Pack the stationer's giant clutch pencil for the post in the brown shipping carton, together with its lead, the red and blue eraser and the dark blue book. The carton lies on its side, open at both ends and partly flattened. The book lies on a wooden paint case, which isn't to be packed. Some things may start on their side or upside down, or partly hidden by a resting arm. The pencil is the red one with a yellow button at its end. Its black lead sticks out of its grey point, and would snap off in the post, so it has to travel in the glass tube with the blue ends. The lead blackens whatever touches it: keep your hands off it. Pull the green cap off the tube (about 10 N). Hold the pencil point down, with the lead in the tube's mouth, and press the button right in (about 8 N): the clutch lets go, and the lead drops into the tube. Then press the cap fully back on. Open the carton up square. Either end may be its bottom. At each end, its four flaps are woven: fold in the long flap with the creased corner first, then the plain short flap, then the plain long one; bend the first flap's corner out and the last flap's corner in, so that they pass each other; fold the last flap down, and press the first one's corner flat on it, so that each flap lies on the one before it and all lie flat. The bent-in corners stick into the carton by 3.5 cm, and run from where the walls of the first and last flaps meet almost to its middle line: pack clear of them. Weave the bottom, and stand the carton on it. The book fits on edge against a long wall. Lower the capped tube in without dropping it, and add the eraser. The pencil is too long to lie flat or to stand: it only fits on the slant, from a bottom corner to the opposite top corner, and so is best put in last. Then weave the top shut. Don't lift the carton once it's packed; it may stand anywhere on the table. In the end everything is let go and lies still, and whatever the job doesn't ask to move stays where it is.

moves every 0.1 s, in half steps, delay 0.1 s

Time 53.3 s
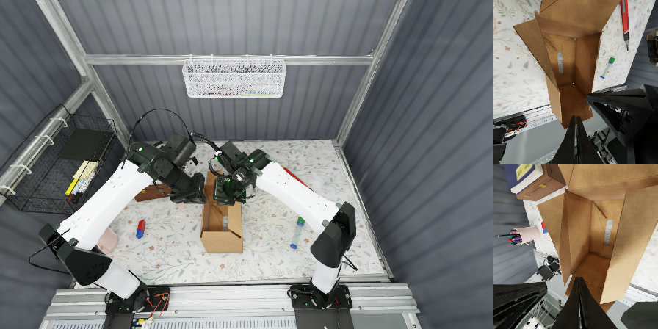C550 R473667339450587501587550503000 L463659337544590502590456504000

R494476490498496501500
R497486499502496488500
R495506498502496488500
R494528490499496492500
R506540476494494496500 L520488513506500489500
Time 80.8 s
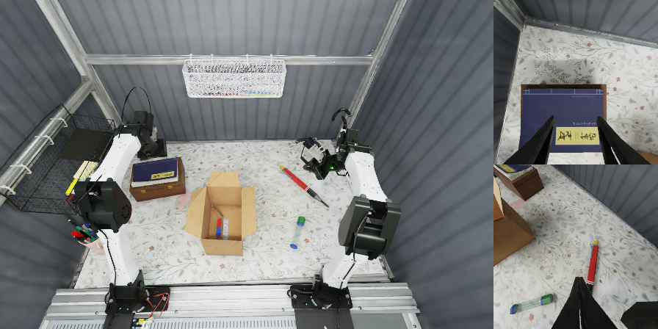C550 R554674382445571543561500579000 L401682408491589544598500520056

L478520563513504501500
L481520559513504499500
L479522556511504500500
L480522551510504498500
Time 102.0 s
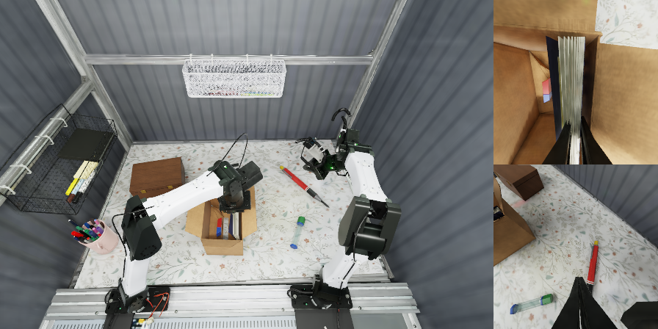C550 R554674382445572543561500579000 L488687344507599515600493501010

L455524484493496535491
L456528481492496538491
L456528481492494540491
L465526482493496537491
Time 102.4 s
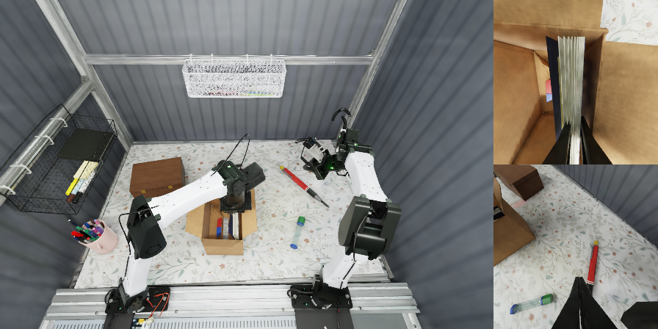C550 R554674382445572543561500579000 L488688344499599514600500503010

L467528483493496535491
L467526483492498533491
L464522484492498529491
L462518485493498526491
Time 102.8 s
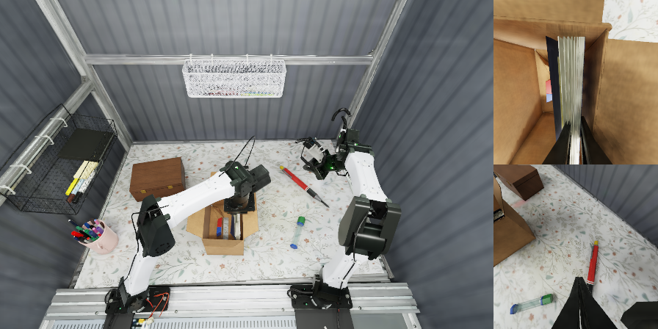C550 R554674382445572543561500579000 L489690344494599514600505504010

L461516483493500525491
L463516483493500525491
L463516483493500525491
L463516483493500525491
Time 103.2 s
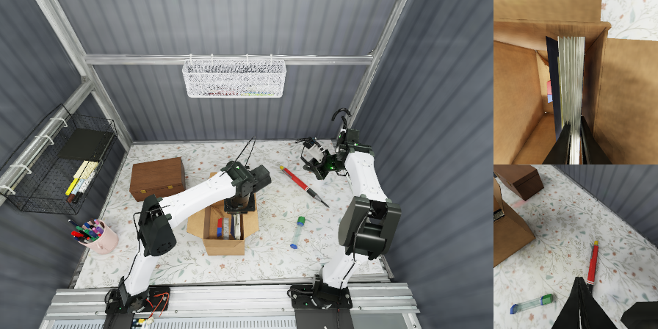C550 R554674382445572543561500579000 L489690344493599514600506504010

L464516484492500523491
L465516484492500523491
L465516484494500522491
L465518484494500522491
L465518484492500523491
L465518484492500523491
L465518484494500522491
L465518484494500522491
L465518484492500523491
L465518484492500523491
L465518484494500522491
L465518484492500523491
L465518484492500523491
L465518484492500523491
L465518484494500522491
L465518484494500522491
L467516483494500522491
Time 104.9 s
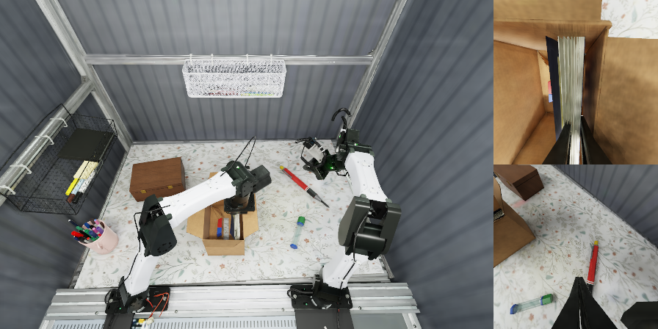C550 R554674382445572543561500579000 L488690344492599514600507504010

L467514483493500520491
L468514485493500520491
L470514484492500518491
L471514486494500517491
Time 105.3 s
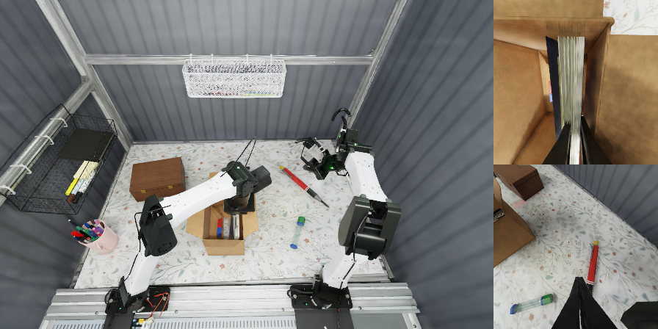C550 R554674382445572543561500579000 L488690344491599514600508504010

L471514486494500517491
L471512486494500517491
R508522477483534496514 L471520486494500517491
R518546454464566491509 L471526486495500515491
R514558428454582488513 L465530482494500517491
R513546424456586487505 L461532477494500517491
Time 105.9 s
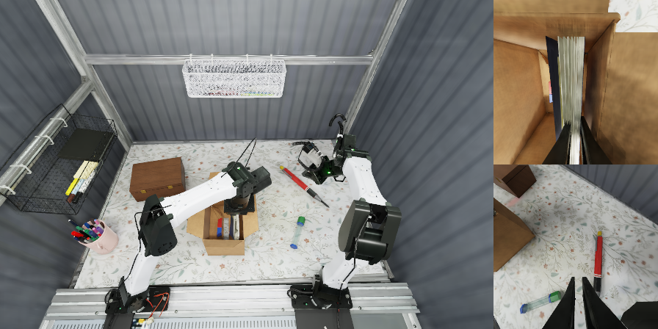C550 R553680377452578540572508569011 L488692344490599513599509504010

R513542426460586486513 L463518478495500515491
R513548424460586486509 L464518480494500517491
R512552422460586486513 L462518476490500519514
R511554420460586486509 L458518471487500522510
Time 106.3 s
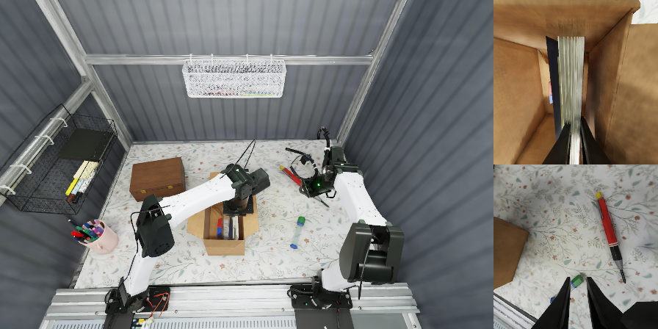C550 R551689362473590534593515532027 L487692343491599514600508504011

R512552418458586487513 L465498471488500518508
R511552414458586487509 L472476474489500511500
R508552413458584487513 L495454483493504499500
R507552411458582487509 L513442490496506489500
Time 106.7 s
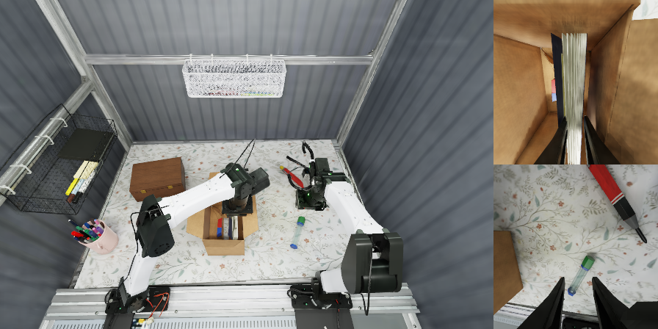C550 R549698349488597519599513494043 L487689343492599514600507504020

R504550414461572483513 L497430497496510480500
R504552419463560483508 L473426502498514473500
R507536443472542485505 L441420513504524468506
R512522465485528489500 L422408531513528462506
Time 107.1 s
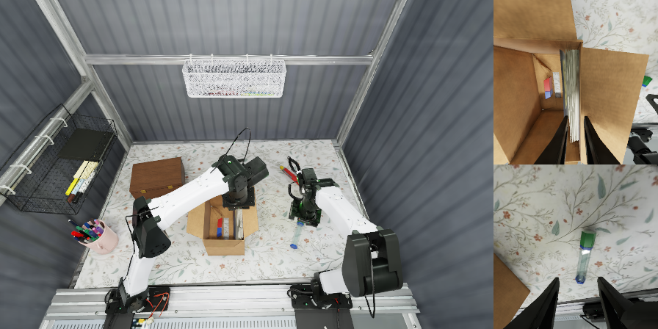C550 R547705338496600503594505466055 L489678345509598517600491500021

R516508485492516490500 L414422543523542467508
R514504488496510491500 L421446549531554475505
R513504490497506493500 L429482548533564487508
R513504490497504493500 L436498549538570493505
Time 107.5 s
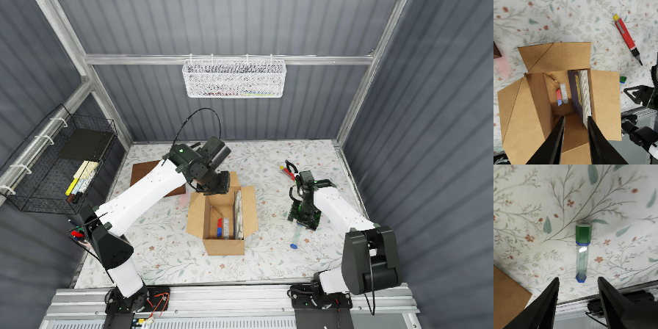C550 R548705337497600502592504460055 L473665354529592528595475482032

R513504490497504493500 L440506550542574496507
R513504490497502493500 L441504547543578495505
R513504490497502493500 L443500547548578496507
R512504491497502493500 L446500543550580495505
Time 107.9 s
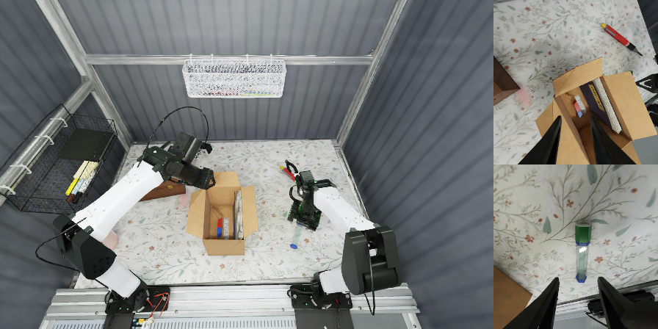C550 R548705337497600502592504460055 L461666364540585535585480451040

R512504491497502493500 L447502541548580496507
R513504490497502493500 L448500538547580494505
R513504490497502493500 L444504542545572495507
R513504488497502493500 L441516545541564494505
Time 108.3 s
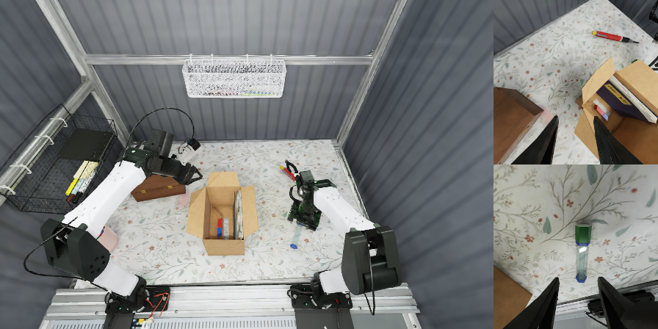C550 R548705337497600502592504460055 L450666372550577539569491428048

R512504491497502493500 L433546553525546497507
R513504490497502493500 L426574562509530496505
R512504491497502493500 L455560538501520497500
R512504491497502493500 L484528515502518495500
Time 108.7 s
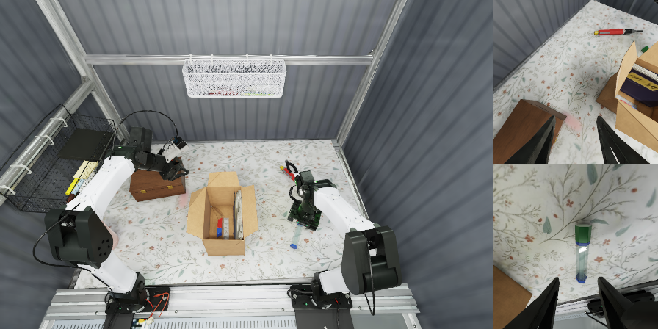C550 R548705337497600502592504460055 L434674384556573539558500418056

R512504491497502493500 L509498494504516494500
R512504491497502493500 L518490491504514494500
R512504491497502493500 L513496490500510494500
R512504491497502493500 L513500488498508494500
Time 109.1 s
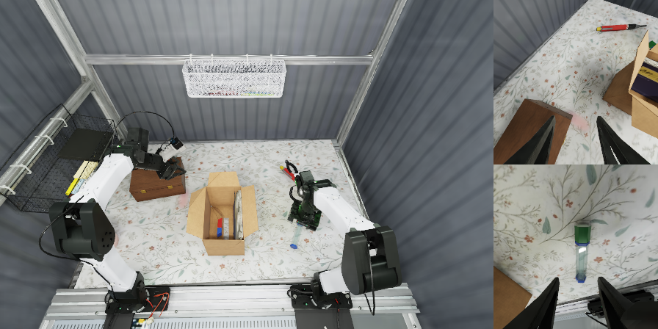C550 R548706337498600502592503460055 L434674385557572539555502416056

R507502491498502494500 L513502488498508494500
R504500494 L512502487498508494500
R503500497 L512502487498508494500
L512504487498508494500
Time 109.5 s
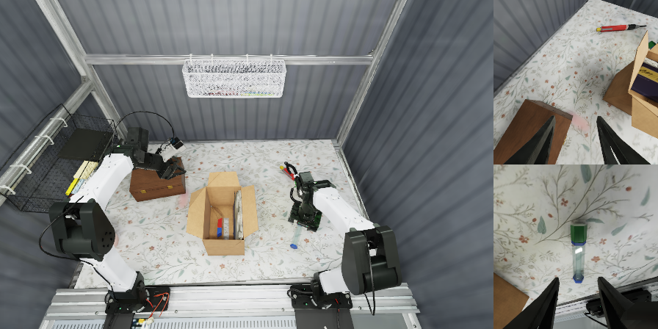C550 R549706336500600501591500459055 L434674385557572540555502416056

L512504487498508494500
L512504487498508494500
L511504485496508495500
L511504485496508495500
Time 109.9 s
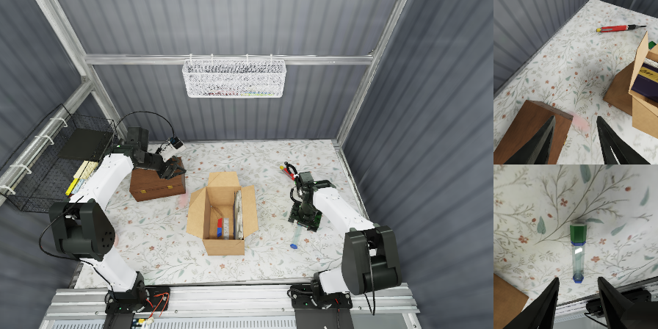C550 R549706336500600500591500459055 L434673385557571540554503416056

L511504485496508495500
L511504485496508495500
L511504485496508495500
L511504485496506495500
L509506486494506496500
L507506486494504496500
L506508487495504498500
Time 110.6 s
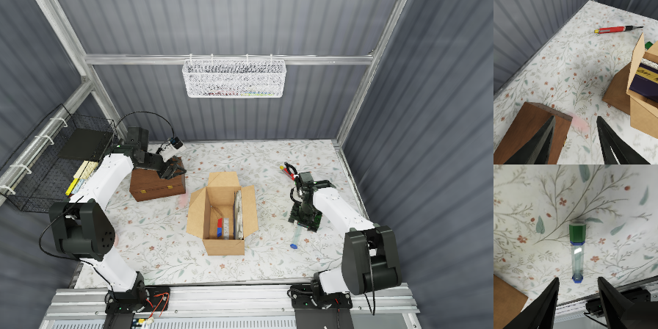C550 R549706336500600500591500459055 L435673385559571539553503415056

L504506490495502498500
L504508490
L504508490
L504508490
L504508490
R499520509503500501500 L504508490
R497542519507500501500 L504508490
R497556519507498501500 L503508490
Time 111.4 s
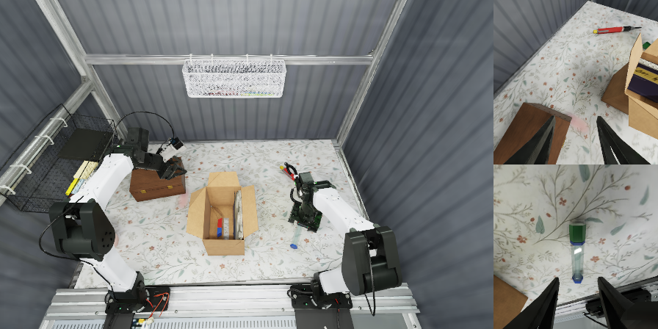C550 R549708335500600500591500459055 L435673384560570538552502415056

R495562519507498501500 L501506493
R496560521507498501500 L500506496
R496556523507498501500 L499504496
R498554516503498501500 L499504498
